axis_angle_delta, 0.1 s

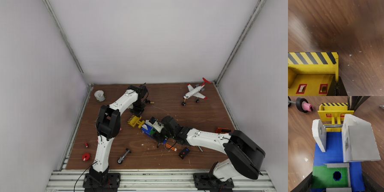R 257 2 78, 40 58 -71, 82 -58 -1, 72. L 379 105 69, -7 -3 -100, 83 -56 -4, 4. Camera -110 37 879, 64 3 -77, 1 -100 -4

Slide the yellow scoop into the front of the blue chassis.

right position: 0.0 0.0 0.0; gripper: 6.1
left position: -0.4 -0.6 1.2; rotation: -0.22 -0.93 -0.30 2.2; gripper: 0.0
